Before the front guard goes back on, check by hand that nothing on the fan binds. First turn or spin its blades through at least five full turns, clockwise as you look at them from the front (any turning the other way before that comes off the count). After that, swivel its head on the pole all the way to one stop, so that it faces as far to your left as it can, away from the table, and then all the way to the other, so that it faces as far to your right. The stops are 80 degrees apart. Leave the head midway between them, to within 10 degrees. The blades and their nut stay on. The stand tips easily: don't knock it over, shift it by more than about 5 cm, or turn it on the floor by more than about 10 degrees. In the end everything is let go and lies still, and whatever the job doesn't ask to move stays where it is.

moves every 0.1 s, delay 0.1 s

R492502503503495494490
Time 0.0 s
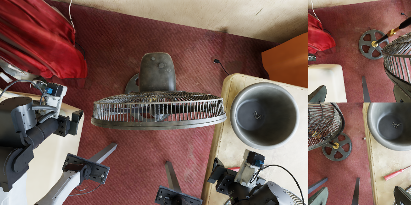C587 R561649208515588545595501468092 L433651253515588545595501468092

R484505505505490488490
R478504505507486483484
R477500503509485480489
R479500502509486479484
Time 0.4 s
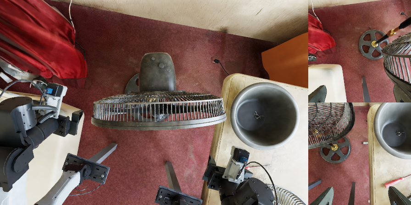C587 R556652210518584552597493479075 L433651253515588545595501468092

R480502503508486479489
R482503503507486478484
R483503503507487478488
R483502503507487478484
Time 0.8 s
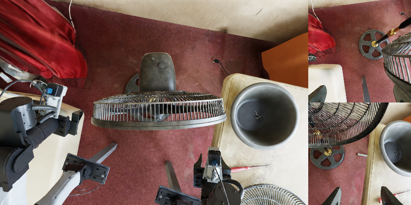C587 R547655213523573564596474495053 L433651253515588545595501468092

R483501503508487478489
R484502504508487477484
R484502504509487477489
R484502504508487477484
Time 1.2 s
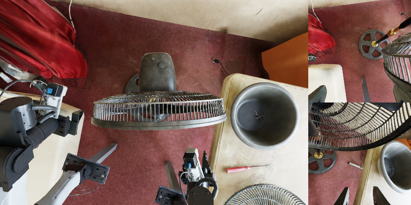C587 R539657216524562575589454509032 L433651253515588545595501468092

R483502503508487477489
R483501504508487477485
R483502504508487477490
R483502504508487477487
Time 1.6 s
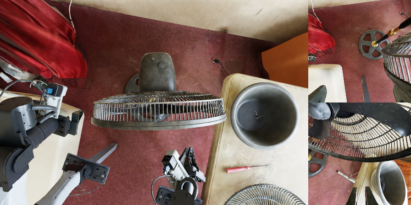C587 R531659218522549585574436518011 L433651253515588545595501468092

R482503504508487477492
R482503504508487477500
R481503504508486477500
R481503504508486476500
